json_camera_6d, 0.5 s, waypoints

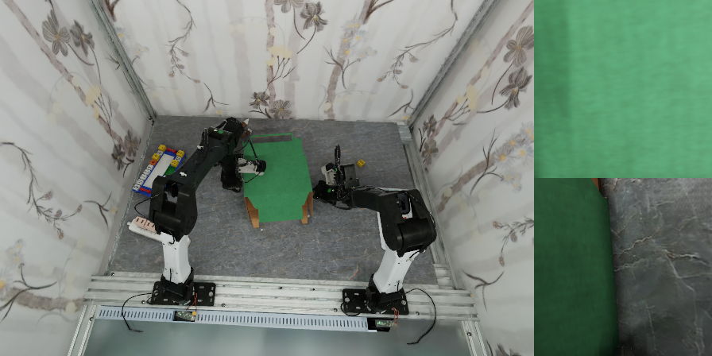R 167 59 1077, -63 5 78, 74 35 58, 0. L -103 7 1002, 19 50 85, -1 86 -50, 81. Camera 974, 0 -50 -86
{"right": {"position": [0.167, 0.059, 1.077], "rotation": [0.245, -0.936, 0.254, 0.738, 0.350, 0.577], "gripper": 0.000}, "left": {"position": [-0.103, 0.007, 1.002], "rotation": [0.981, -0.090, -0.170, -0.008, 0.863, -0.505], "gripper": 0.081}}

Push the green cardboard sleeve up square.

{"right": {"position": [0.167, 0.059, 1.076], "rotation": [0.245, -0.936, 0.254, 0.738, 0.350, 0.577], "gripper": 0.000}, "left": {"position": [-0.101, 0.008, 1.003], "rotation": [0.981, -0.086, -0.174, -0.013, 0.865, -0.502], "gripper": 0.080}}
